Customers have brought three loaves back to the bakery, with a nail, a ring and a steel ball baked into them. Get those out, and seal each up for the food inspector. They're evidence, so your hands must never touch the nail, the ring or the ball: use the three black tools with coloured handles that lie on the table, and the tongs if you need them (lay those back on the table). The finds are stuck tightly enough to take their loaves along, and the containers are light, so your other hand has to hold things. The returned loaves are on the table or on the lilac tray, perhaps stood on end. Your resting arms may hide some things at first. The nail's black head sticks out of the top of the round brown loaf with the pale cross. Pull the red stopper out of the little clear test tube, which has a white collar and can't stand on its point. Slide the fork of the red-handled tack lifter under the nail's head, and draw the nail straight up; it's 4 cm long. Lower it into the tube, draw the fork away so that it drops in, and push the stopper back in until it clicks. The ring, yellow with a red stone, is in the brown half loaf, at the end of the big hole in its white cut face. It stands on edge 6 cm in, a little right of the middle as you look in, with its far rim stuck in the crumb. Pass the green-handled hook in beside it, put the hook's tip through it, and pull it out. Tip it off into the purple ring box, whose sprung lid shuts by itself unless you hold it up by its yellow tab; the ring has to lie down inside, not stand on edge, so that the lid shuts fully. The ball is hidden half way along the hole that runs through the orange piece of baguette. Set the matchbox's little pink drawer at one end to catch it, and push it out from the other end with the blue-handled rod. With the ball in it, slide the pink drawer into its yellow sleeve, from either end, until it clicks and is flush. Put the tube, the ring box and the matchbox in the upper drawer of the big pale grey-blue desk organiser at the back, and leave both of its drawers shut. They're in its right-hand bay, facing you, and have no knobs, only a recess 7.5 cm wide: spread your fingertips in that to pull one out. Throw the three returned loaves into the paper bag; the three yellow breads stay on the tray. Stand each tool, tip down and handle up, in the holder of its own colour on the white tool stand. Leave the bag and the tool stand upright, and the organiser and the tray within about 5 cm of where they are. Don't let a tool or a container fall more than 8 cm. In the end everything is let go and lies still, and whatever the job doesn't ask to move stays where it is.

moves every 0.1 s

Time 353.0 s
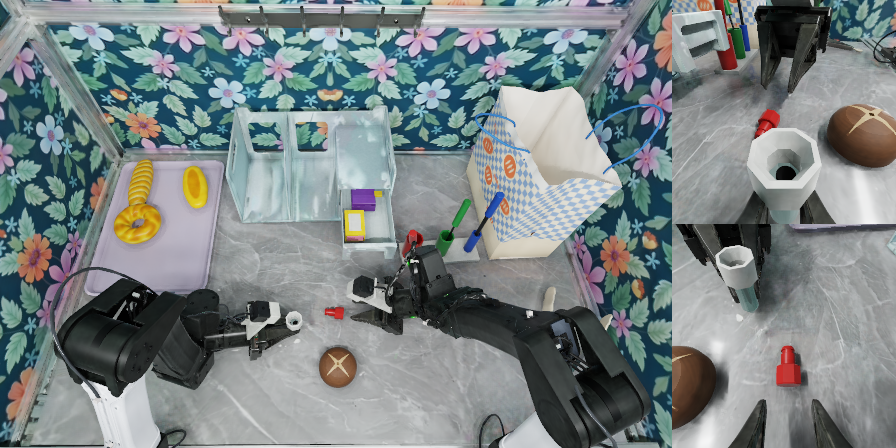C558 R507699325419558509510499599035 L479700317596522520521500402021

R501500502
R502502500
R502503500
R502503500
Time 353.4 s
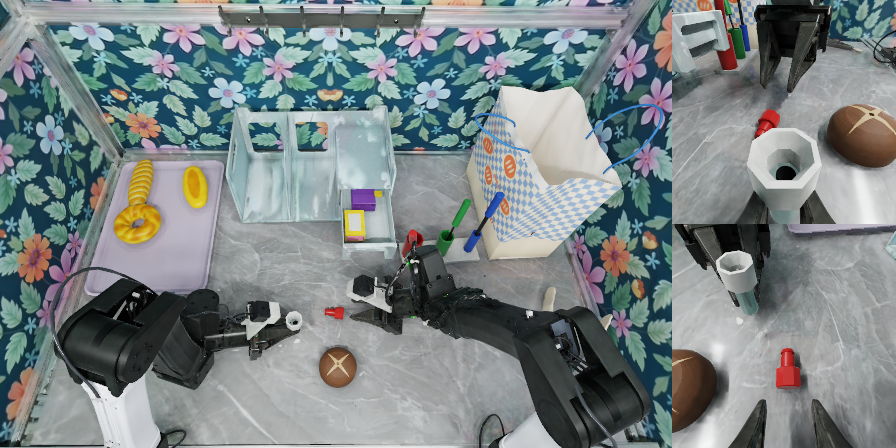C558 R507699325418557509511500599035 L479700317596522520521500402021

R502502500
R502502500
R501502500
hold
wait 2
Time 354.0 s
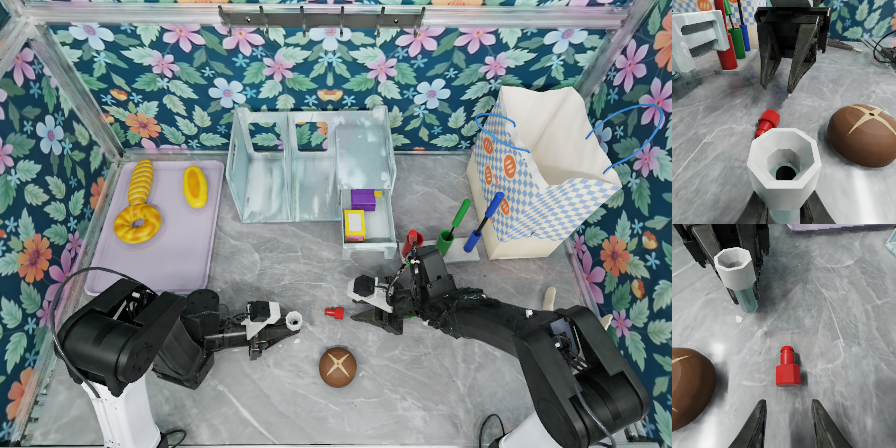C558 R507699325419557509511500599035 L479700317596522520521500402021

hold
hold
R494507501500499499511
R489513502500497499511
R490512502501497499506
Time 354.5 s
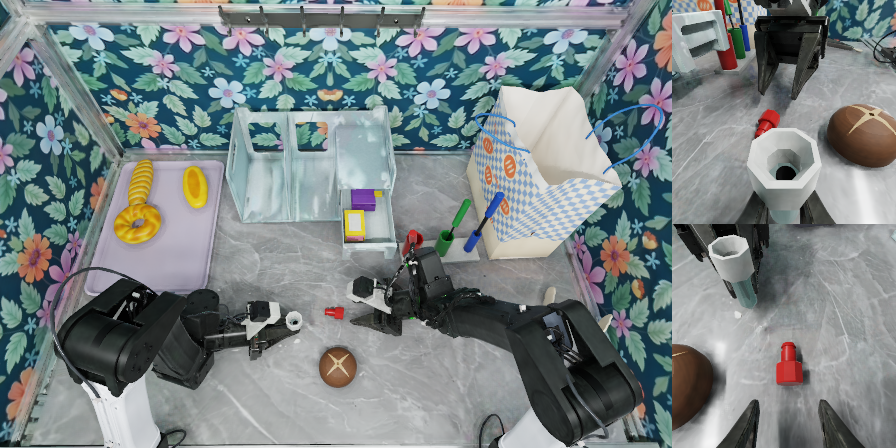C558 R507703325419559507510503599045 L479700317596522520521500402021

R487509504502498500500
R485502507505498501500
R484502508505499501500
R487501508504500500500
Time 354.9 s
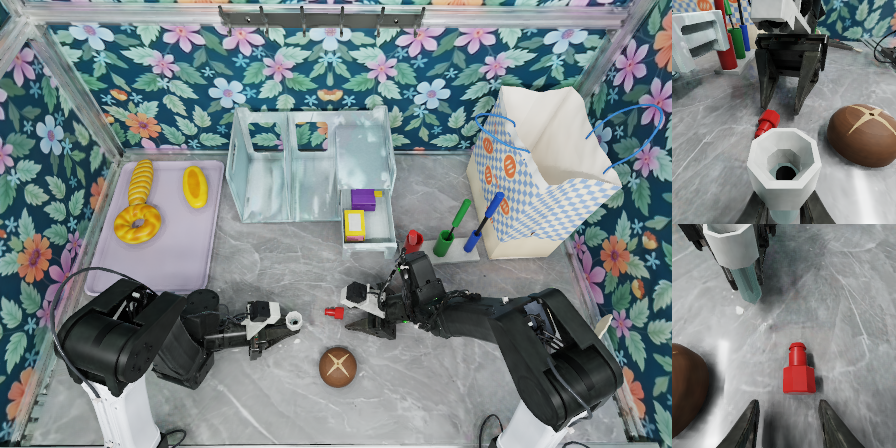C558 R504707324419558504508503600045 L479700317596522520521500402021

R489500510504501500500
R490499511504501500500
R489501510504501500500
R489502509503501500500
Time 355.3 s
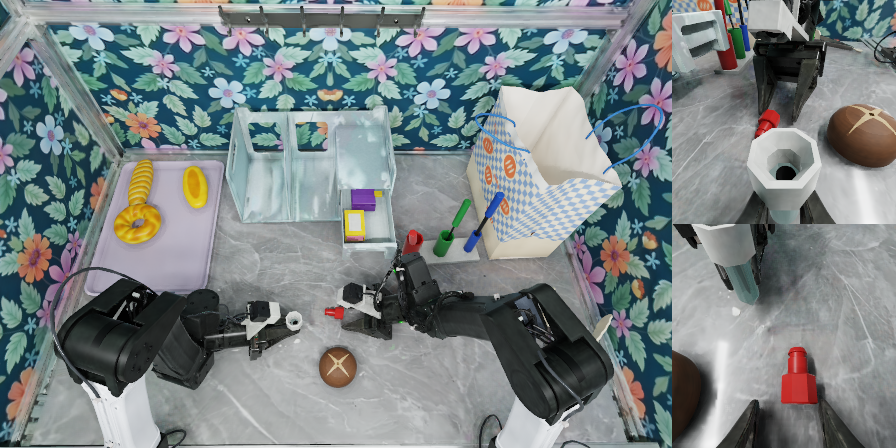C558 R502708324419558504507503600045 L479700317596522520521500402021

R488502509504501500500
R490500509504501500500
R493499508503501499500
R495499507
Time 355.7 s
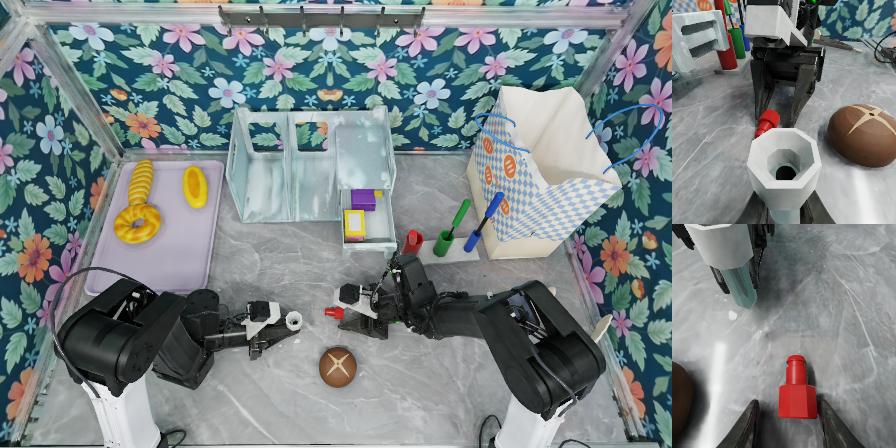C558 R501709325418557505507501600045 L479700317596522520521500402021

R496499507
R496499506
R496499506
R497499505
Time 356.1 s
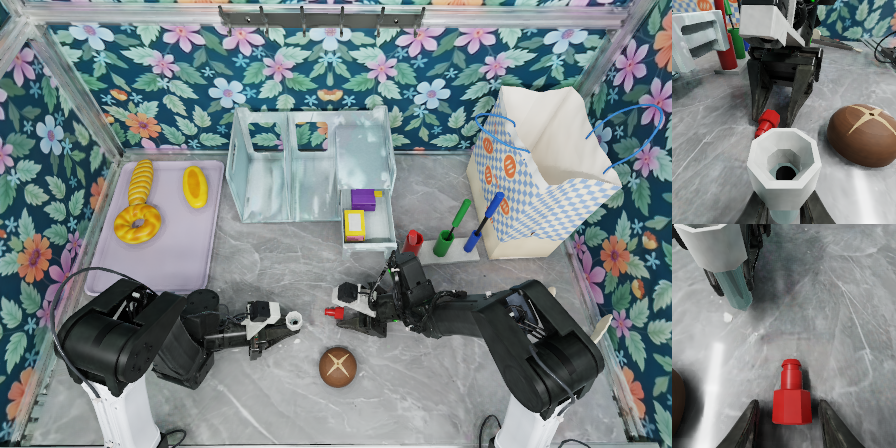C558 R500709326418557506507500600045 L479700317596522520521500402021

R499499503
hold
hold
hold
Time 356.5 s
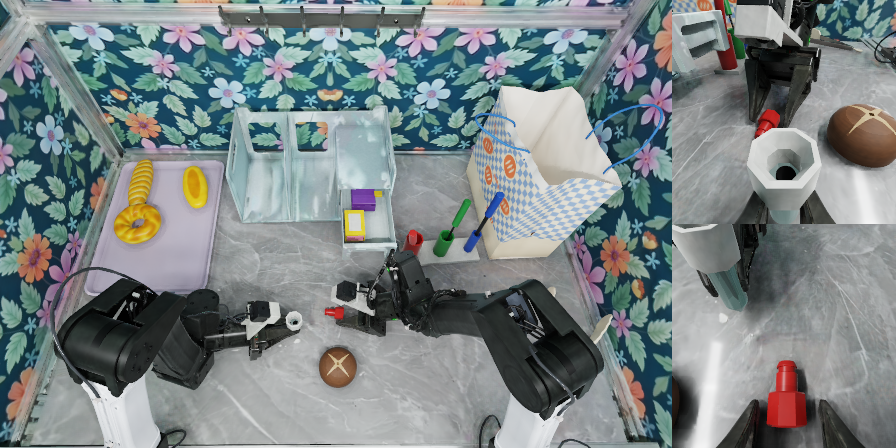C558 R500709326419558507508500600045 L479700317596522520521500402021

hold
hold
hold
R499499500500500501467
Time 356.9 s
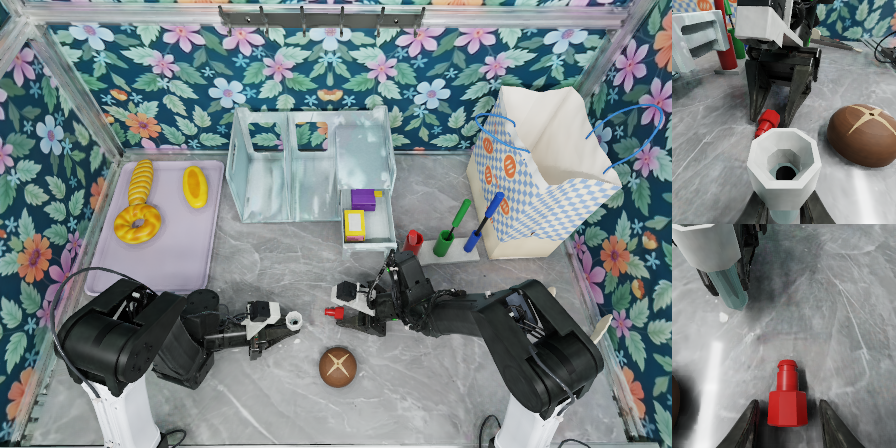C558 R500709326419558507508500600038 L479700317596522520521500402021

R499499500500500501467
R499499500500500501482
R499499500501500501490
R499499500501500501490
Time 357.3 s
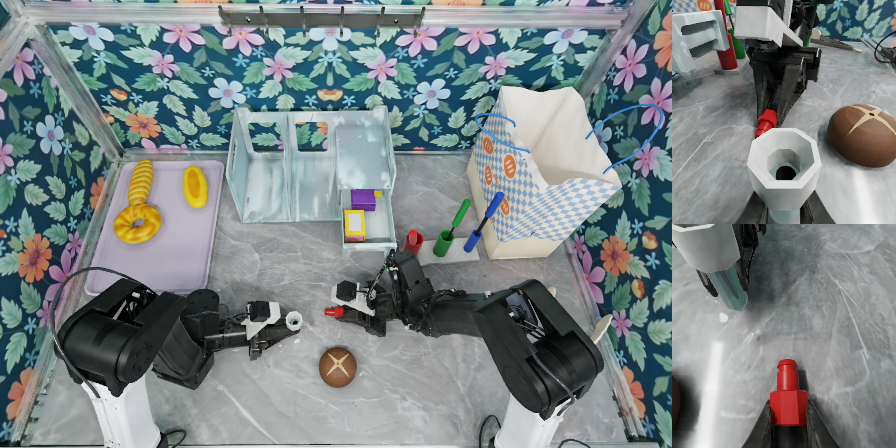C558 R500709326419558507509500600023 L479700317596522520521500402021

R499499500501500501490
R500487500499501500490
R500475499497503499490
R499467497490508498490
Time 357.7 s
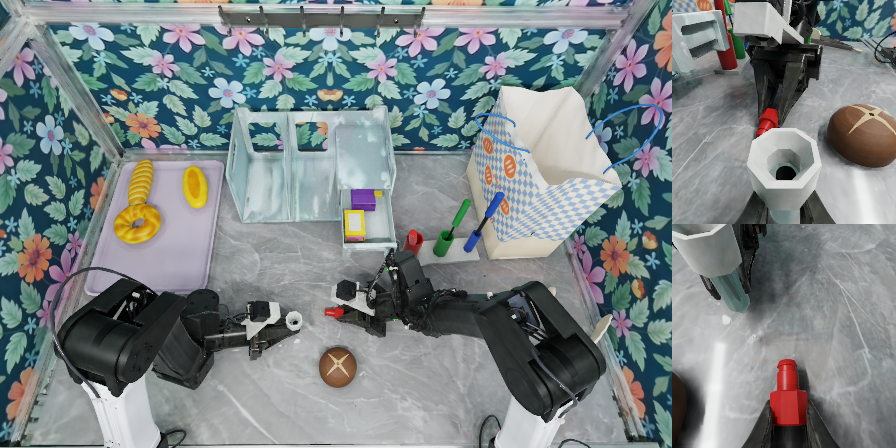C558 R500707326419559506510503599023 L479700317596522520521500402021

R498460498485513496490
R499465497478519494490
R501474494472523492490
R504481492467526490490
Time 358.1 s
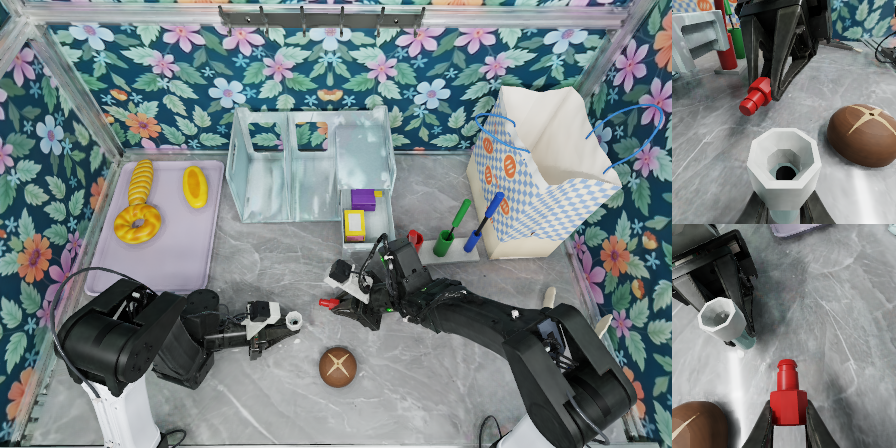C558 R497696326423563507525520595023 L479700317596522520521500402021

R504482491466527490490
R504480492466528489490
R504479491467529489490
R503478490467529489490
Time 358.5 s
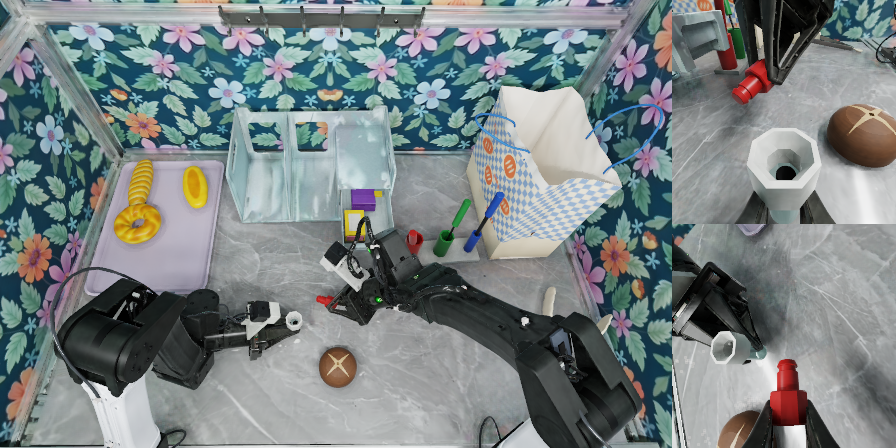C558 R495690324430572504550544575023 L479700317596522520521500402021

R504479489467529489490
R503479489467529489490
R503480489467529488490
R502484488467528487490
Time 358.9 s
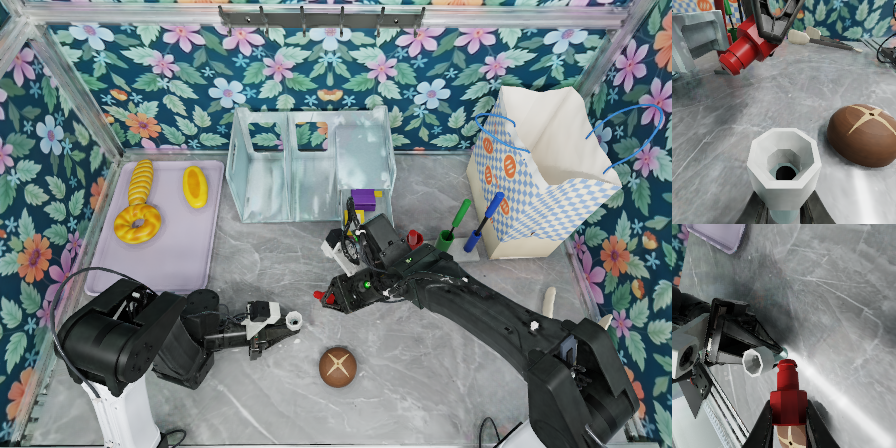C558 R493681323437577500569557544023 L479700317596522520521500402021

R501489487466528486490
R501494486465528485490
R500494485465529485490
R499493486465530485490
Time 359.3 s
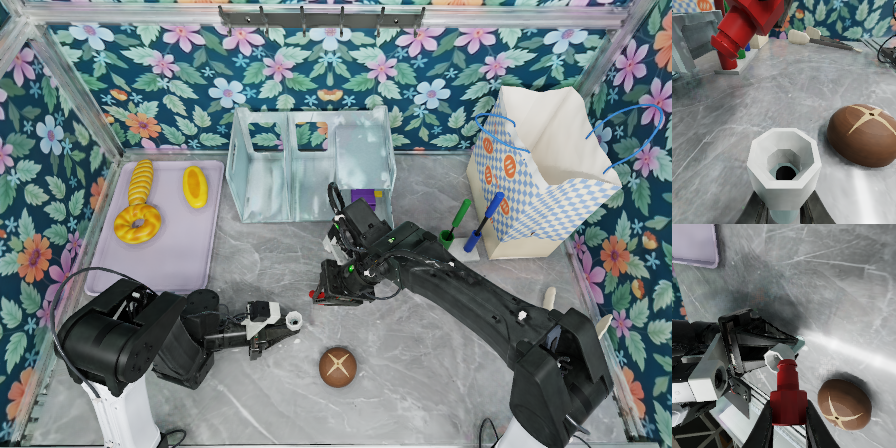C558 R490677321444582491582557507023 L479700317596522520521500402021

R497492485464530485490
R495493486463530485490
R493494484463530485490
R491495482463530486490
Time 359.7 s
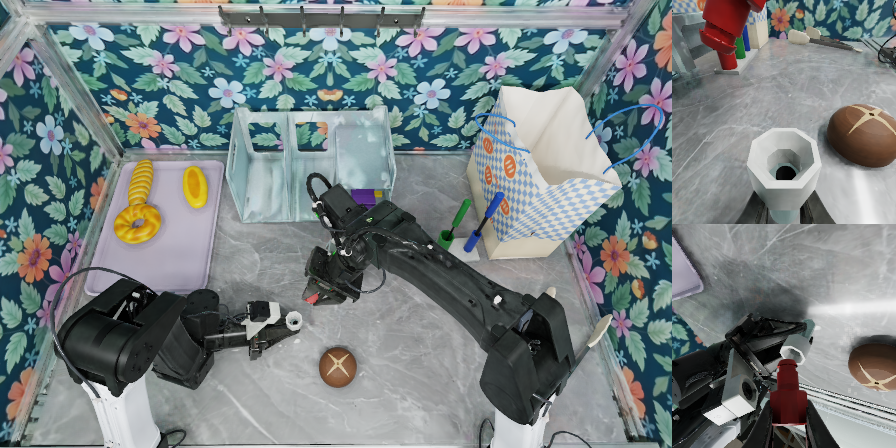C558 R485674321449584481584543467023 L479700317596522520521500402021

R490495481463529486490
R489495482465527487490
R489497484467525488490
R492501484472521490490
